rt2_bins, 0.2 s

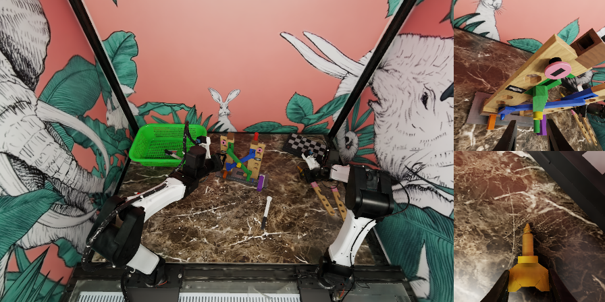R 451 -348 22, 54 20 -82, 35 -94 0, 39. L 404 75 208, 75 -53 -40, -22 -77 60, 32. Camera -122 54 879, 64 0 -77, 1 -100 1

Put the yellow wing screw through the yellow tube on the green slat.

0 119 141 140 127 129 120 255 125 140 123 144 121 110 167
